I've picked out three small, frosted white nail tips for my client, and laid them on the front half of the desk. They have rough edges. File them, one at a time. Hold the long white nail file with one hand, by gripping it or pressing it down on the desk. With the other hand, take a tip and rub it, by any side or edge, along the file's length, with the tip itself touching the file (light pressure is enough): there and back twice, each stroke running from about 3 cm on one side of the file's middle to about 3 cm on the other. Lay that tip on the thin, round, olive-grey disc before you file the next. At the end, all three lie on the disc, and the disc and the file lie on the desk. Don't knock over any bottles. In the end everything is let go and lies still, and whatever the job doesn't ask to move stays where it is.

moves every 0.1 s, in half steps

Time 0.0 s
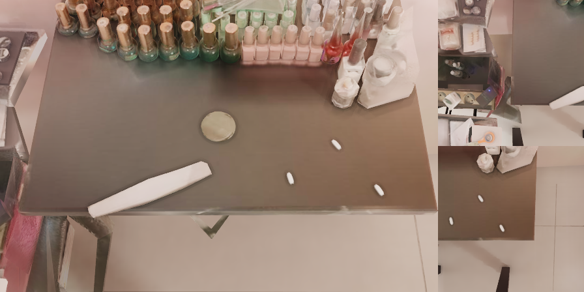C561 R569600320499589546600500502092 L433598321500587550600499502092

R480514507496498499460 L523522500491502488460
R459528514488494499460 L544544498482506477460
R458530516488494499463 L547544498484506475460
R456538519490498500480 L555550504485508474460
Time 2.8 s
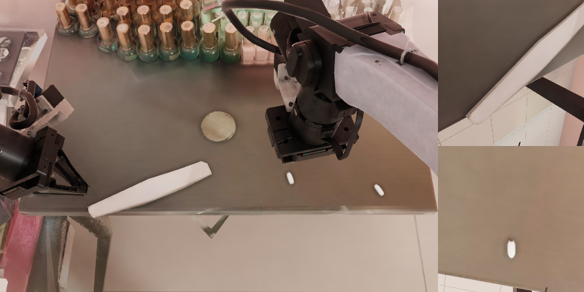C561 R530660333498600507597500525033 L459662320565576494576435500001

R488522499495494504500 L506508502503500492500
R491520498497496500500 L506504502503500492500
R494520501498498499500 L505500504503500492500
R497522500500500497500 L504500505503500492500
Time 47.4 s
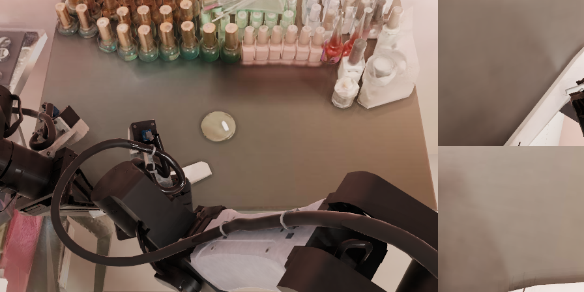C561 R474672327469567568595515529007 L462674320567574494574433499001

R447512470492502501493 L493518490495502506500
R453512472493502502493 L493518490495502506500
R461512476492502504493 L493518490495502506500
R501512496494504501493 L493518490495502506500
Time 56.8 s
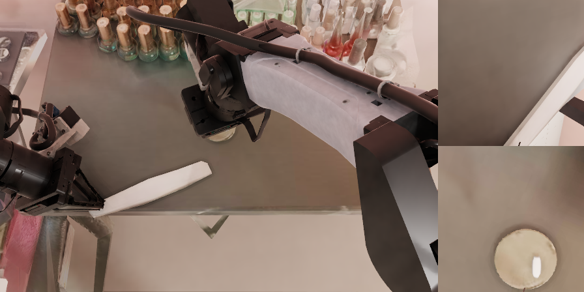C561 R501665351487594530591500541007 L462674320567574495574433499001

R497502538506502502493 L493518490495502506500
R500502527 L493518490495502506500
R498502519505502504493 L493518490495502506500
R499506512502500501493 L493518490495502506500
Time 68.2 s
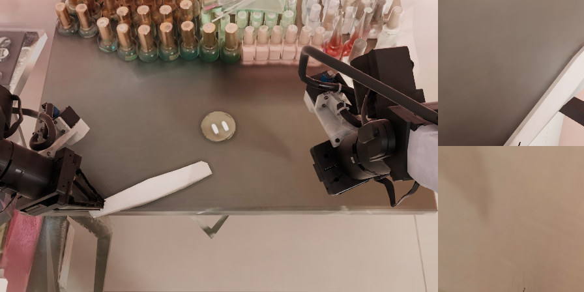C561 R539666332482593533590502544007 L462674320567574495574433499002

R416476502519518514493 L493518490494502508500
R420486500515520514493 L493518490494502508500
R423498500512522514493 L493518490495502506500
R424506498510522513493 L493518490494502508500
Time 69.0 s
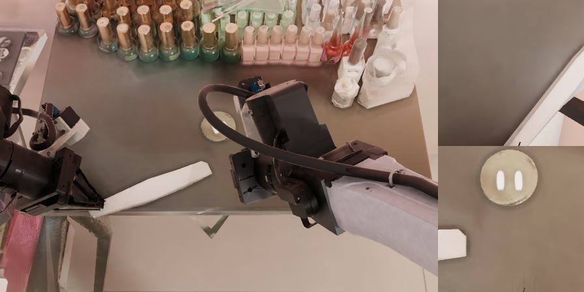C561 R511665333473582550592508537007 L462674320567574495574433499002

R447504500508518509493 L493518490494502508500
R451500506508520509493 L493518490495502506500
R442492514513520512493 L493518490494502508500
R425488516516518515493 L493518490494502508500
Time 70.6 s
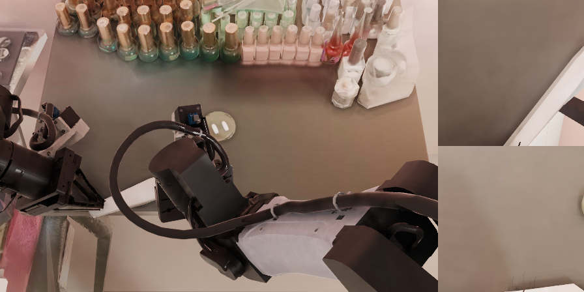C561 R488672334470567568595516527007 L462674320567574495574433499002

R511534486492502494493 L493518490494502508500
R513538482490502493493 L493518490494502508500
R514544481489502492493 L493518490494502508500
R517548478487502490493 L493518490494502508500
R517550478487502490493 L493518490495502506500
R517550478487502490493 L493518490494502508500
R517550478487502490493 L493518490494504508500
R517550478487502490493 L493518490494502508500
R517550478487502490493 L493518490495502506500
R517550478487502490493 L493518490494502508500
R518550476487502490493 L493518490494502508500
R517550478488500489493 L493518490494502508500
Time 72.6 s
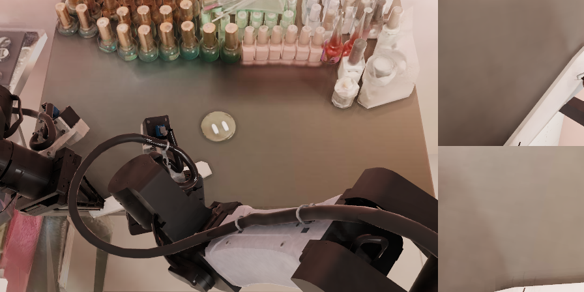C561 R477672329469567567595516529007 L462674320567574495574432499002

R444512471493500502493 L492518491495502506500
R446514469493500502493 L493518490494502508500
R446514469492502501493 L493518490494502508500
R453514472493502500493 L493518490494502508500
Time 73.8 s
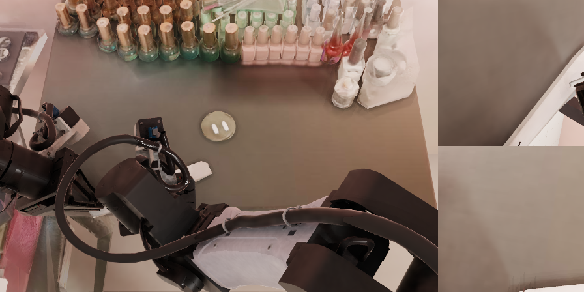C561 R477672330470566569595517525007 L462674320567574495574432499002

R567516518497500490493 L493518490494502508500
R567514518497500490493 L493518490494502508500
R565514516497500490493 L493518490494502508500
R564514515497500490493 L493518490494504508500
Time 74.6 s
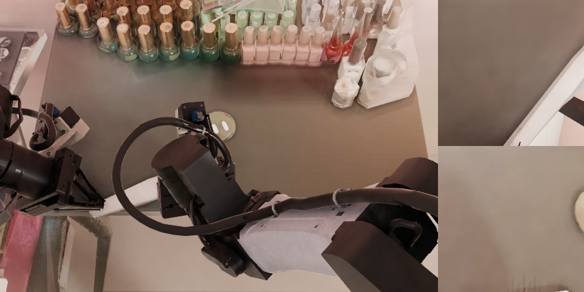C561 R489672335471566569595516525007 L462674320567574495574432499002

R448514466492492501493 L493518490494502508500
R438512463492492501493 L492518491494502508500
R438512466492496501493 L493518490494502508500
R444512468493498502493 L493518490494502508500
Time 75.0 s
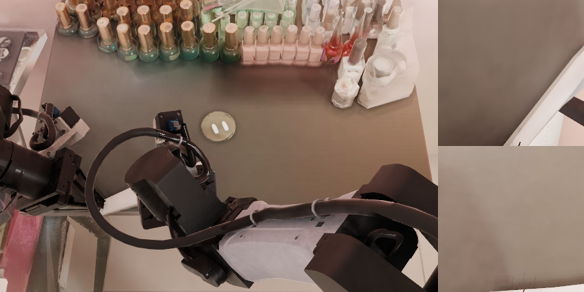C561 R481672331469567568595515528007 L462674320567574495574432499002

R444512468493500502493 L493518490494502508500
R444514468493500502493 L493518490494502508500
R443514470492502501493 L493518490494504508500
R444514471492502501493 L493518490494502508500
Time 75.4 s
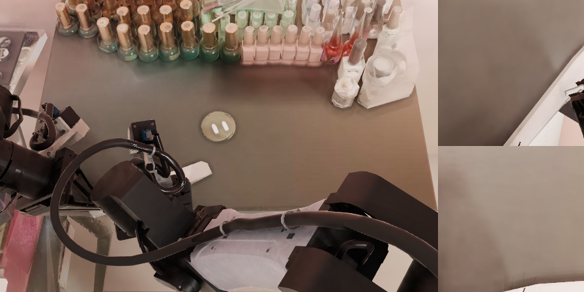C561 R474671327469567567595515529007 L462674320567574495574432499002

R446514469493502502493 L492518491495502506500
R453514472493500502493 L493518490494502508500
R459514474494500501493 L493518490494504508500
R499516494494504498493 L493518490494502508500
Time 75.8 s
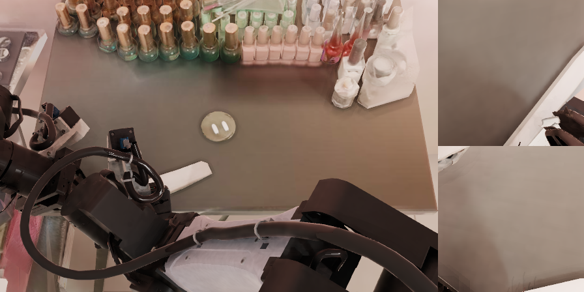C561 R468671325469567568595516528007 L462674320567574495574432499002

R536516512496506495493 L493518490494502508500
R562516524499508492493 L493518490494502508500
R571518526497506490493 L493518490494504508500
R575518524498506489493 L493518490494502508500
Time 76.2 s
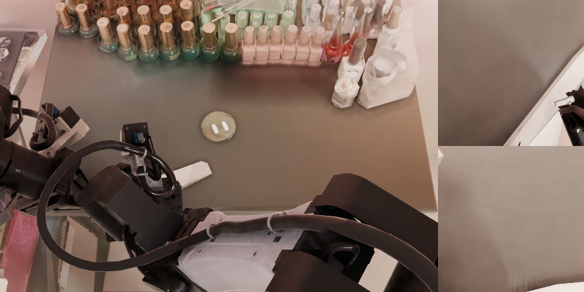C561 R473671328469566568595517526007 L462674320567574495574432499002

R570516520498502489493 L493518490494502508500
R570516517497502490493 L493518490494502508500
R568516519497500490493 L493518490494502508500
R567516518497500490493 L493518490494502508500
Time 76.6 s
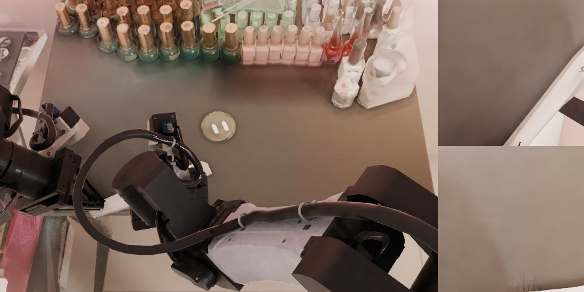C561 R481671332470566569595517525007 L462674320567574495574432499002

R565516516497500490493 L493518490494502508500
R564514515497500490493 L493518490494502508500
R550514507494500491493 L493518490494502508500
R542514504494500491493 L493518490494504508500
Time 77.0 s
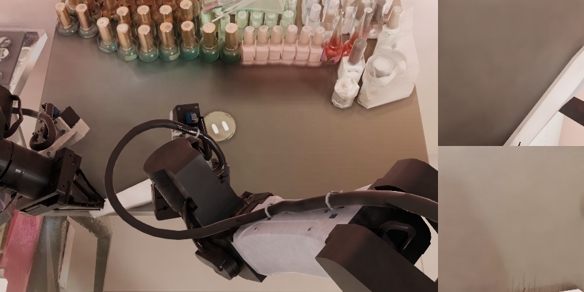C561 R487671335470566569595516525007 L462674320567574495574432499002

R540514503496500492493 L493518490494502508500
R538520499494502491493 L492518491495502506500
R535528494494504488493 L493518490494504508500
R531532488494504488493 L493518490494504508500
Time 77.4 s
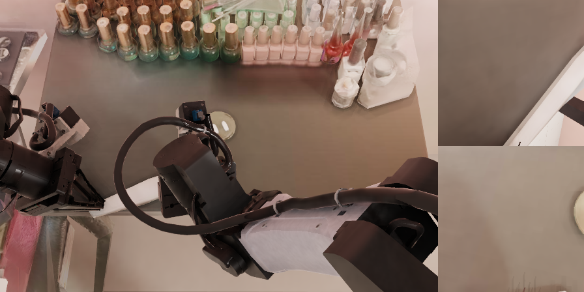C561 R489671335470566569595516526007 L462674320567574495574432499002

R534536488492506487493 L492518491494502508500
R535542486491506486493 L492518491495502506500
R538546483490506483493 L492518491495502506500
R538548483490508483493 L493518490494504508500
R538548483490508483493 L493518490494504508500
R536546485490506483493 L492518491494502508500
R536546485490506483493 L492518491495502506500
R536546485491506486493 L492518491495502506500
R536546485491506486493 L493518490494504508500
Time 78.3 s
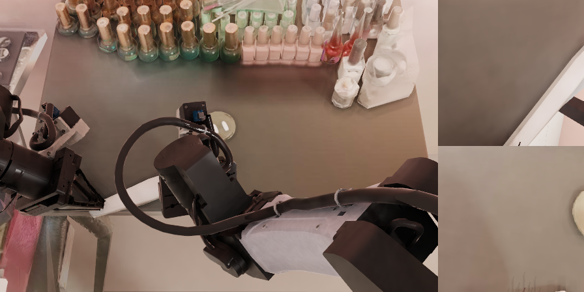C561 R489672335470566569595516526007 L462674320567574495574432499002

R538548483489506484493 L493518490494502508500
R538548483490506483493 L492518491494502508500
R536548485490506483493 L493518490494502508500
R518504496493500490493 L493518490494504508500
R498460509495494496493 L493518490494502508500
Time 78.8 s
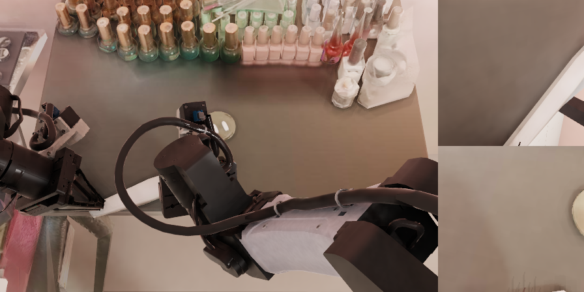C561 R490672335471567568595515526007 L462674320567574495574432499002

R496418522489488494493 L492518491494502508500
R491380536485482494493 L493518490494504508500
R499386562483480492493 L493518490494504508500
R507408580483478492493 L492518491495502506500
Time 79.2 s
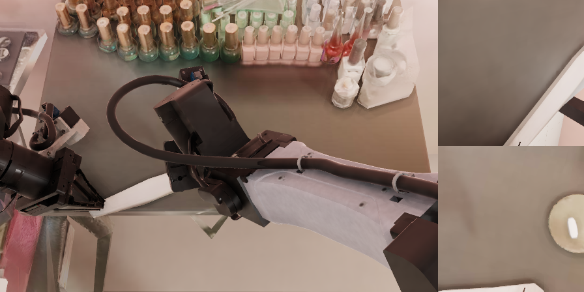C561 R494662339477581554595508529007 L462674320567574495574432499002

R524446581481480488493 L492518491495502506500
R526476575480478487493 L493518490494504508500
R522486564483480490493 L493518490494504508500
R506484545494484495493 L492518491495502506500
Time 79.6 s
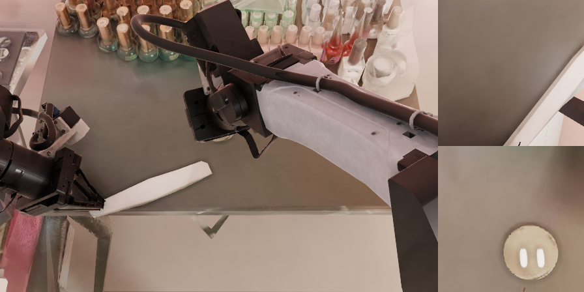C561 R501660350482589541594504534007 L462674320567574495574432499002

R502486537492484494493 L492518491495502506500
R506496532487484490493 L493518490494504508500
R507500538487486490493 L493518490494504508500
R506496532494490495493 L492518491495502506500
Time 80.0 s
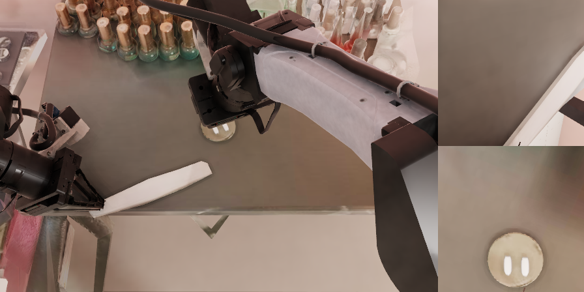C561 R503661353485594532592501539007 L462674320567574495574432499002

R500496520498494499493 L492518491495502506500
R496498509501496498493 L493518490494504508500
R496504505 L493518490494504508500
R498508503500502497493 L492518491495502506500
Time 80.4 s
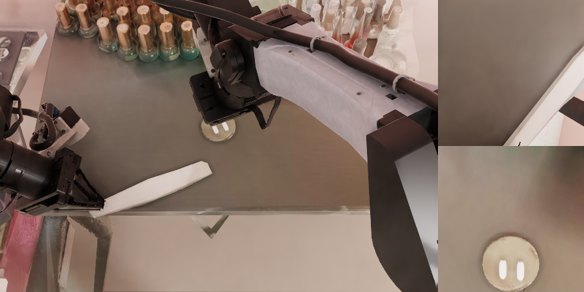C561 R504662354485594531591501541007 L462674320567574495574432499002

R499514502 L492518491495502506500
R502518501 L493518490494504508500
R501516498 L493518490494504508500
R502514497 L492518491494502508500
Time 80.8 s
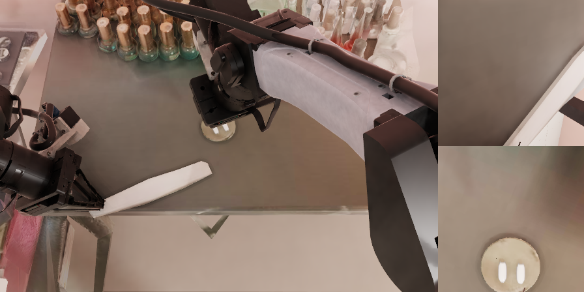C561 R504663354485594531591501541007 L462674320567574495574432499002

R501510498 L492518491495502506500
R500506500 L492518491495502506500
R500506500 L493518490494504508500
R500506500 L493518490494504508500
R500506500 L492518491495502506500
R500506500 L492518491495502506500
R500506500 L493518490494504508500
R500504500 L493518490494504508500
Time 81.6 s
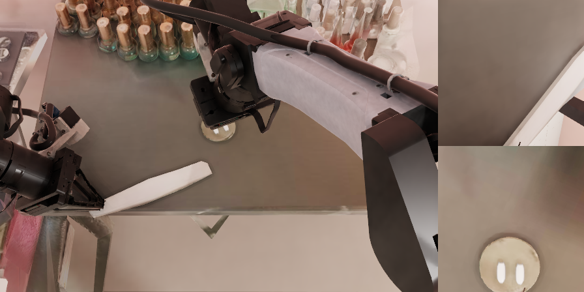C561 R504664354486594531591500541007 L462674320567574495574432499002

L492518491494502508500
L492518491495502506500
L492518491495502506500
R486502522503500500493 L493518490494504508500
R478504539506500502493 L493518490494504508500
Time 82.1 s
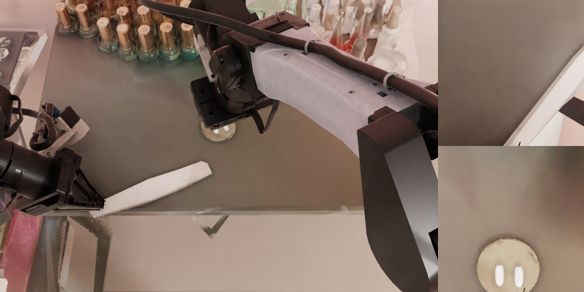C561 R504666355487594530592500540007 L462674320567574495574432499002

R476500542508500503493 L492518491494502508500
R478498536508500503493 L492518491495502506500
R480498533508500503493 L492518491495504506500
R483502530506500502493 L493518490494504508500
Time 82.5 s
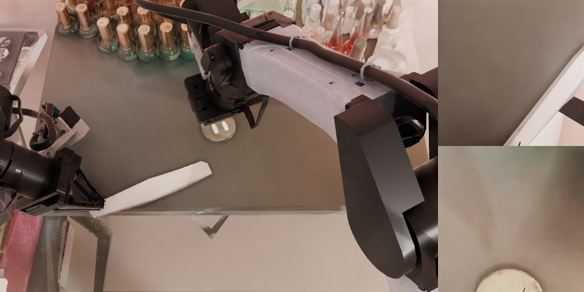C561 R502670359487594531592499540007 L462674320567574495574432499002

R488502519 L492518491494504508500
R490498513503500502493 L492518491495502506500
R492496507 L492518494497502508500
R495500504 L492518491495502506500
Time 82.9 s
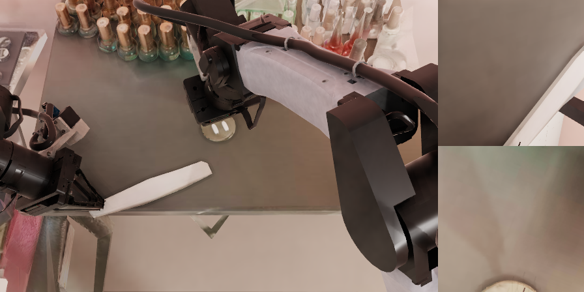C561 R501671360487594532592499540007 L462674320567574495574432499002

R498506499500500500493 L493518490494502508500
R502514491 L493518490494502508500
R502512491 L493518490494502508500
R500510493 L493518490494502508500
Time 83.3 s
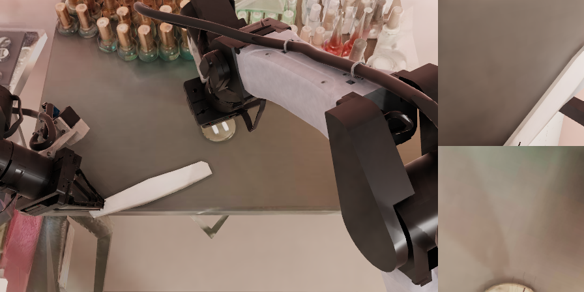C561 R501672359487594532592499539007 L462674320567574495574432499002

R498504496 L492518491494502508500
L493518490494502508500
L493518490494502508500
L493518490494502508500
L493518490494502508500
L493518490494502508500
L493518490494502508500
L493518490494502508500
L492518491494502508500
R500502500498500499514 L493518490494502508500
R500502500498500499507 L493518490494502508500
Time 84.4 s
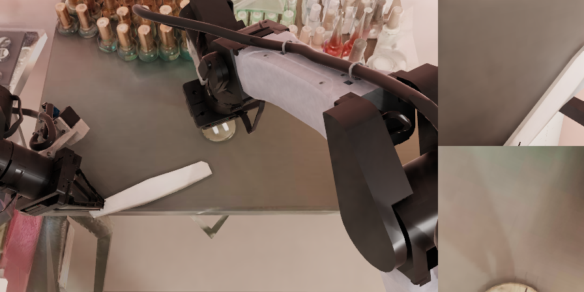C561 R501673359487594531592499540013 L462674320567574495574432499002

L493518490494502508500
R500494503 L492518491494502508500
R500492503 L493518490494502508500
R500492503 L492518491494502508500
R500492503 L493518490494502508500
R493450512508500506500 L495490496502500511500
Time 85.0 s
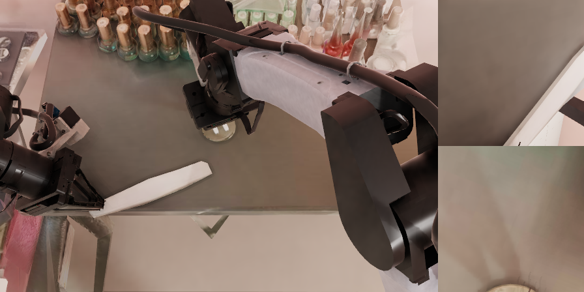C561 R501674359488594530592499540014 L462674320567574495574432499002

R486406522516500509500 L498462503511498516500
R487372520517500510540 L494434501515494524500
R488342519519500512540 L492410507520492523500
R495314506519500512540 L476380519529490522540
